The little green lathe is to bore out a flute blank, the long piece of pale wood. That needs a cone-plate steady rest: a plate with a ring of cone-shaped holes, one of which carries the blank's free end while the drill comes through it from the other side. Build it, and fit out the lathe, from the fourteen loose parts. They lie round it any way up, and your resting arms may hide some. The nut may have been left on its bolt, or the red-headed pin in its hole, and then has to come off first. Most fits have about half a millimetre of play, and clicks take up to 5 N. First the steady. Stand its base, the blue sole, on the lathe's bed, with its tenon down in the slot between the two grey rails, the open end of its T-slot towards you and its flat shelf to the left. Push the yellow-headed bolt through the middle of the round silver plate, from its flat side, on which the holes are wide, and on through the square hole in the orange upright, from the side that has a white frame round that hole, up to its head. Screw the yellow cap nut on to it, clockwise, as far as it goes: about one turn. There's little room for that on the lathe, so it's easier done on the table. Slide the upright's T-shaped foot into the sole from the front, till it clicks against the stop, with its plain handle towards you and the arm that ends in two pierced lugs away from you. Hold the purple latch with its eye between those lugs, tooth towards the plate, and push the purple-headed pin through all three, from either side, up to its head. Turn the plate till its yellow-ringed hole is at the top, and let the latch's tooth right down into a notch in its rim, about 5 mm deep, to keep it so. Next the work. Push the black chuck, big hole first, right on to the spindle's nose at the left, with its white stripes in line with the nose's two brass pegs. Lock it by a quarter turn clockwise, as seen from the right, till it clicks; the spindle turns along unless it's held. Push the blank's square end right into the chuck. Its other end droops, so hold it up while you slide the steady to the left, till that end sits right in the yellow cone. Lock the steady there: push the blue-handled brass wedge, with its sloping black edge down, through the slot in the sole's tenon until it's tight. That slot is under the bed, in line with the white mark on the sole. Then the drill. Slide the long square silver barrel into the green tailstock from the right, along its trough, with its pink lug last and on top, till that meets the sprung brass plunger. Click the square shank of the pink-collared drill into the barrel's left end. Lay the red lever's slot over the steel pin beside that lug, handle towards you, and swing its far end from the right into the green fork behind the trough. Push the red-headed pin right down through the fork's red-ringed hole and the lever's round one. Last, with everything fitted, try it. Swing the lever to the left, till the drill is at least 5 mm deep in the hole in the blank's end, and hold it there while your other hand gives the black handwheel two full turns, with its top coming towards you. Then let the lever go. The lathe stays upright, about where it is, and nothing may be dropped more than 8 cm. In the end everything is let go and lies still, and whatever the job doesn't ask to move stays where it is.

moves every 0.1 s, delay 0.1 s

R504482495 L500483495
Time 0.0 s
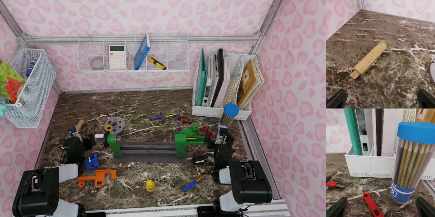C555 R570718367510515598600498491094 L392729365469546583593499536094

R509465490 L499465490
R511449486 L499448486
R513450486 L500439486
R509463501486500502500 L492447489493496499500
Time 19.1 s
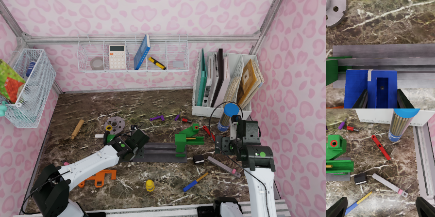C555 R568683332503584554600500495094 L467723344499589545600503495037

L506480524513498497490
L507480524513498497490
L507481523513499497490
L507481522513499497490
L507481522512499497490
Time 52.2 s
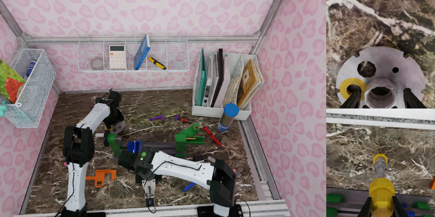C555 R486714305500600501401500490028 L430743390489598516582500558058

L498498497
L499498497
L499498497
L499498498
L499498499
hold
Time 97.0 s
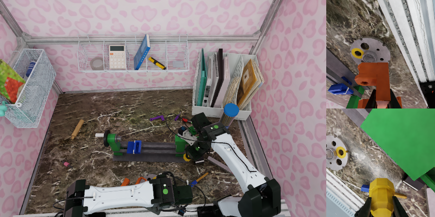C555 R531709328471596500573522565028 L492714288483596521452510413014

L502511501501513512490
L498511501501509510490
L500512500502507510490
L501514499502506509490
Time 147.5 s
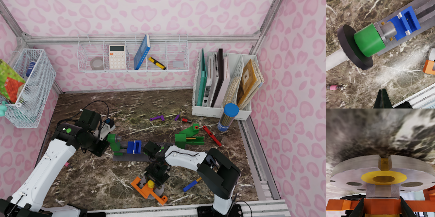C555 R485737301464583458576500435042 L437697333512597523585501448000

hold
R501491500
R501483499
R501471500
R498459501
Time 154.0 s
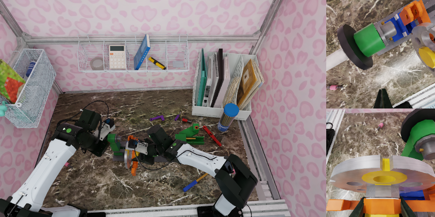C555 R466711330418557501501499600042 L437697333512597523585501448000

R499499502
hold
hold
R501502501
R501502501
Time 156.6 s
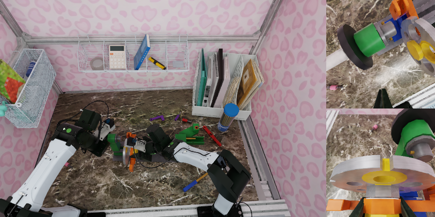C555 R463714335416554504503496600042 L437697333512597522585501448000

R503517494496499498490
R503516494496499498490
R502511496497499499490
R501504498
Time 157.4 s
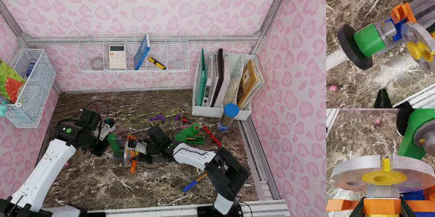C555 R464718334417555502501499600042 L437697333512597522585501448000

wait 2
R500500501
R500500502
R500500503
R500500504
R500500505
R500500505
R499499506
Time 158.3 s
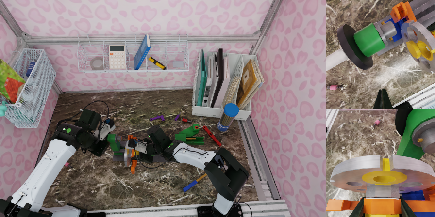C555 R464719334417555502502499600042 L437697333512597522585501448000

R499499507
R499498509
R499497510
R499497509
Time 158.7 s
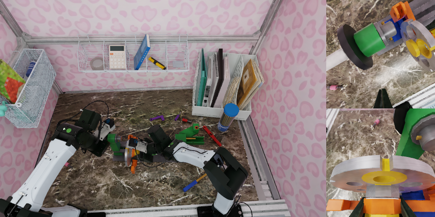C555 R465719335417555501502501600042 L437697333512597522585501448000

R498497507
R498497507
R499497507
R499496507
R499496506
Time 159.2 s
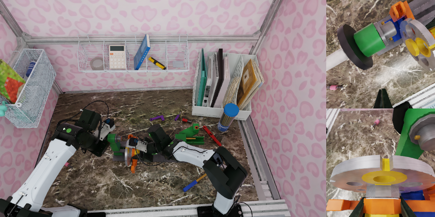C555 R464719335417555500501501600042 L437697333512597522585501448000

R499496506
R499496506
R499496506
R499496506
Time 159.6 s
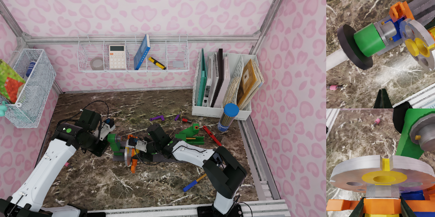C555 R464719335417556499501502600042 L437697333512597522585501448000

R499496506
R499496506
R499496505
R499497505
R499497505
R499497505
R499497505
R499497505
R499497504
R499496504
R499497504
R499497504
R499497504
R499497504
R499497503
R499497503
R499497503
R499497503
R499497503
R499497503
R498497501
R498496498
R497496497
R497496496502501501490
R498496496
R498496496
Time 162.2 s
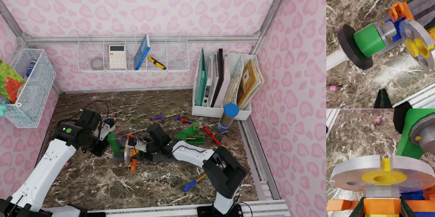C555 R464719335417556499500501600042 L437697333512597522585501448000

R499497496
R500497496
R500497496
R500497496
R500497496
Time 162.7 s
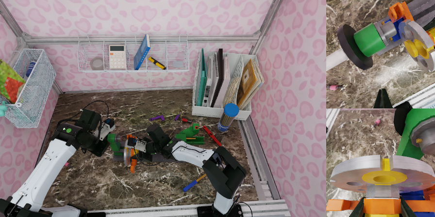C555 R463719335417556500500500600042 L437697333512597522585501448000

R501497497
R501497497
R501498497
R501499497
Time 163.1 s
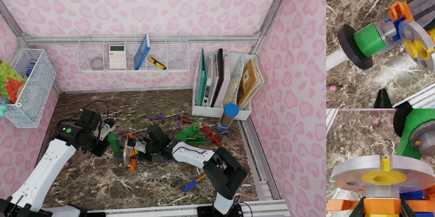C555 R463718335417555502501499600042 L437697333512597522585501448000

R501501497
R501501497
R501501497
R501502497
R501502497
R501503497
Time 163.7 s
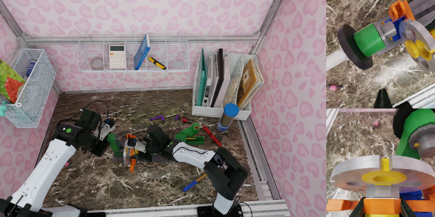C555 R463717335416555502502498600042 L437697333512597522585501448000

R501503497
R502503498
R502503500
R502503500
R503503501
R503503502498500500490
R503503502
R503503502
R503504502
R503504502
R502504502
R501503501
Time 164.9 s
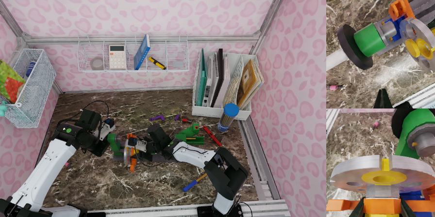C555 R464717336416554502502499600042 L437697333512597522585501448000

R501503501
R501503501
R501503501
R501503501
R501503501
R500503501
R500503500
R500503500
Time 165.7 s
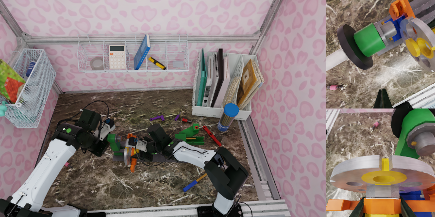C555 R464717336416554502502500600042 L437697333512597522585501448000

R500503500
R500503500
R499502499
R499502499
R499501498
R500502500
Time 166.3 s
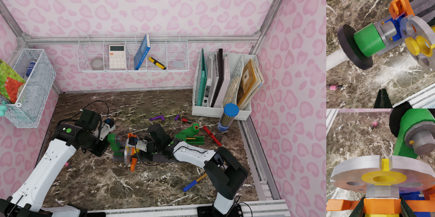C555 R464718337416554503502499600042 L437697333512597522585501448000

R500501503
R500501505
R500501506
R499499504
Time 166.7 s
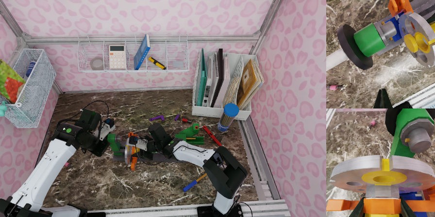C555 R465718339416554504504498600042 L437697333512597522585501448000

R498500501
R498499503
R498500504
R498500502
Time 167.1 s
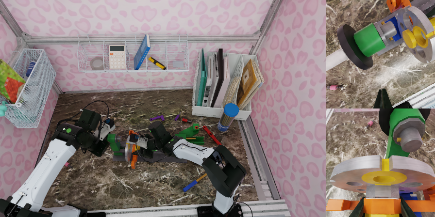C555 R465718341416554504504499600042 L437697333512597522585501448000

R498500499
R498500498
R498500497
R498500497
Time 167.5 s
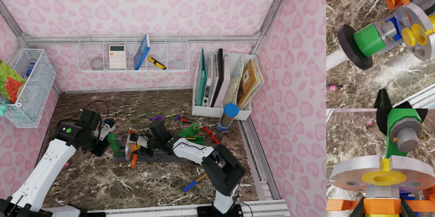C555 R465718342416554504504499600042 L437697333512597522585501448000

R498500497
R498500497
R498500497
R498500496
R498500496
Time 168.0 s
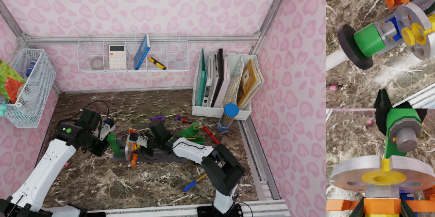C555 R465718342416555504503498600042 L437697333512597522585501448000

R498500496
R498500496
R498500496
R499500499
R500500502
R500500504
R500500504
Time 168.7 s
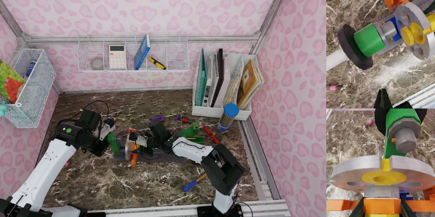C555 R464718343417555504503498600042 L437697333512597522585501448000

R500500505
R500500504
R500500505
R501500505
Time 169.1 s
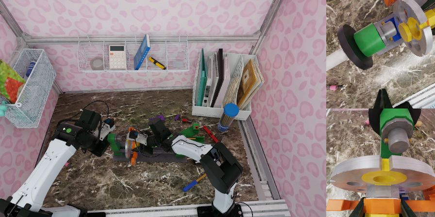C555 R464718345417555504504499600042 L437697333512597522585501448000

R501500503
R500500500
hold
hold
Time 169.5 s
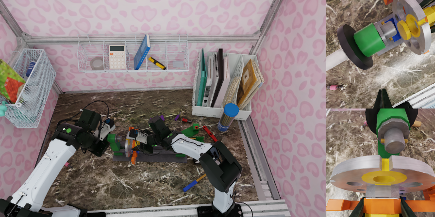C555 R464718346417555503503499600042 L437697333512597522585501448000

R501498505501500500490
R502496510504502501490
R502494515506503501490
R503492520508505501490
R504490526510506501490
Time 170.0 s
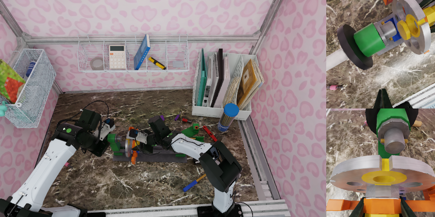C555 R464718346417556503503499600042 L437697333512597522585501448000

R505488531512508502490
R506486535514509502490
R506484538515509502490
R506484538515509502490
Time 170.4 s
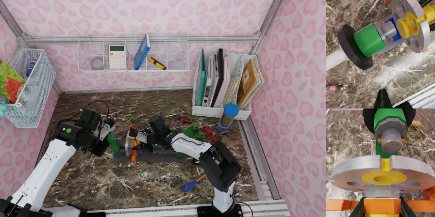C555 R464718347417555503503499600042 L437697333512597522585501448000

R506484537515509502490
R504487530512507502490
R503490524509505501490
R502492521507503501490
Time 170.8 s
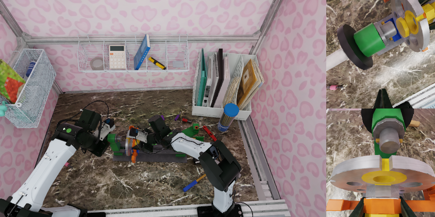C555 R464718347417555503503499600042 L437697333512597522585501448000

R502492520507503501490
R502494516506502501490
R501495512504502501490
R501497509503501501490
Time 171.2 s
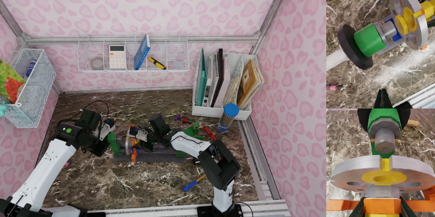C555 R464718349417556503503499600042 L437697333512597522585501448000

R500498505501500501490
R500500502500499501490
R499500501499498501490
hold
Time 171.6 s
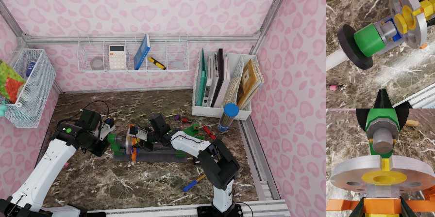C555 R464718349417555503503499600042 L437697333512597522585501448000

hold
hold
hold
hold
R500500500500500500522
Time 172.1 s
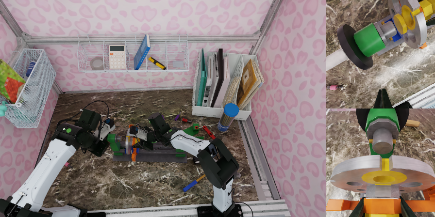C555 R464718349417555502502500600042 L437697333512597522585501448000

R500500500500500500522
R500500500500500500520
R506514493495501496500
R509522490493502494500
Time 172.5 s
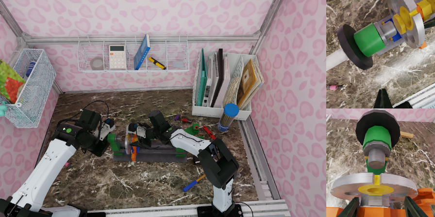C555 R461713352413550504501494600063 L437697333512597522585501448000

R509521490493502494500
R508519492494502494500
R506513494495502495500
R504508496497501496500
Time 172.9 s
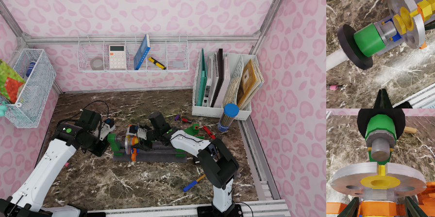C555 R463716351415552503501496600063 L437697333512597522585501448000

R503506497497501497500
R502503498
hold
hold
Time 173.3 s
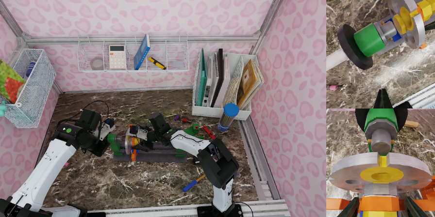C555 R464718350417555502502499600063 L437697333512597522585501448000

hold
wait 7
R505495500 L508488494500502495514
R510492500 L517476489499504490513
R514489499 L523466485498506486511
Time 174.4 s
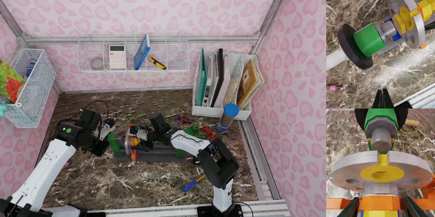C555 R465718350417555502502500600063 L437696333513597522585500447008

R517488499 L528459482498508483516
R516489497 L530460477497509482516
R515491494 L529463474495509482509
R517480493499502497500 L530461471495509481500
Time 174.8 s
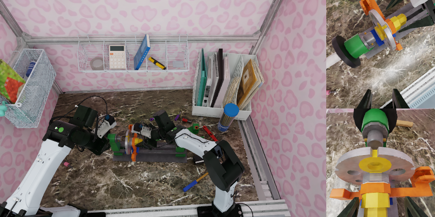C555 R469714351417555504505499600063 L444685330527594522581490443029

R518467493497507494500 L530458470495510480500
R516464495496513490500 L523469476495508485500
R513465500495517488500 L515481482496505490500
R512479505493520487493 L509493488496503494500
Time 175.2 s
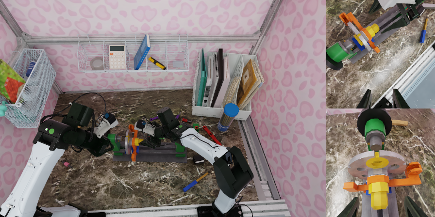C555 R475704351420559510512500599063 L451675325542589518574478437029

R512493504490521486493 L506496492497502496500
R515504507489522485492 L505496494498501496500
R516506511490523486500 L505496495498501496500
R517509517492524487494 L504496497499501497500
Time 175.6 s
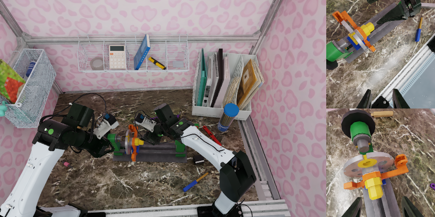C555 R478700352430569520532504595054 L452674323545588516573474436029

R517515522492524487500 L503497498
R518523526492524488494 L501497499
R519528529491524488500 L501498500
R522531533492524489495
